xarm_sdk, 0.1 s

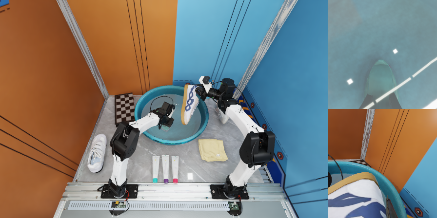R 491 -118 346, 55 83 -8, 81 -51 29, 14. L 428 27 74, 44 -29 -85, -55 -84 0, 18. Camera -124 57 882, 64 1 -77, 1 -100 0
right.set_servo_cartesian([491.4, -118.4, 345.8, 104.9, -72.6, 132.0])
right.set_gripper_position(124)
left.set_servo_cartesian([428.2, 26.6, 73.8, 179.9, -31.8, -33.2])
left.set_gripper_position(162)

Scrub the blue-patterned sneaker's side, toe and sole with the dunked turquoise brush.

right.set_gripper_position(0)
left.set_servo_cartesian([424.5, 29.3, 77.5, 180.1, -30.4, -33.4])
left.set_gripper_position(0)
